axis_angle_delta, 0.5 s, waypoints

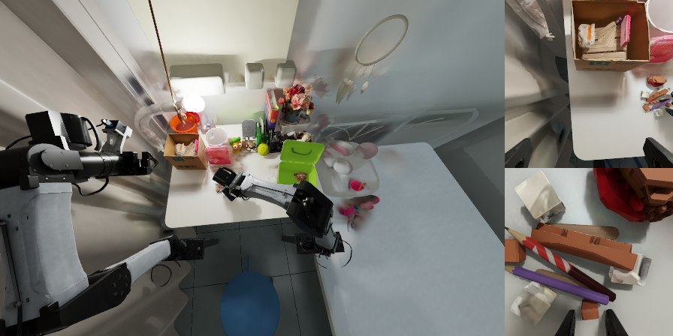R 257 79 14, 21 20 -96, 68 -73 0, 27. L 275 352 304, 47 -1 -89, -2 -100 0, 95. Camera 51 2 730, 41 -3 -91, -4 -100 2

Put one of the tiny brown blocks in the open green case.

right position: 0.2 0.2 0.2; rotation: 0.56 -0.83 0.00 2.0; gripper: 2.6
left position: 0.2 -1.3 -1.9; rotation: -0.16 0.26 0.95 6.9
